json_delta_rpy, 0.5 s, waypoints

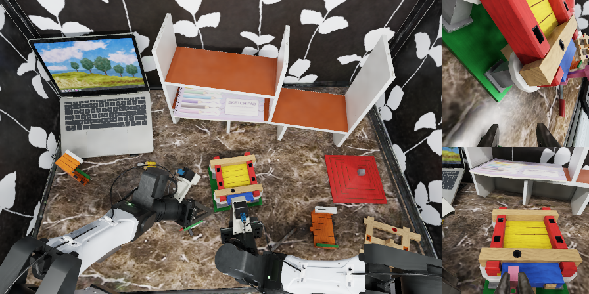R 238 -9 118, 96 12 -25, 12 -99 0, 9. L 242 77 65, 13 -79 -59, -48 -58 66, 38. Camera 22 40 818, 49 -2 -87, -3 -100 1

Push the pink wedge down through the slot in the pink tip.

{"right": {"position": {"x": 0.1, "y": 0.3, "z": -2.3}, "rotation": {"roll": 0.2, "pitch": 0.0, "yaw": -0.1}, "grip": 0.00}, "left": {"position": {"x": 0.2, "y": 0.0, "z": 0.2}, "rotation": {"roll": -0.1, "pitch": -0.1, "yaw": 0.0}, "grip": 0.40}}
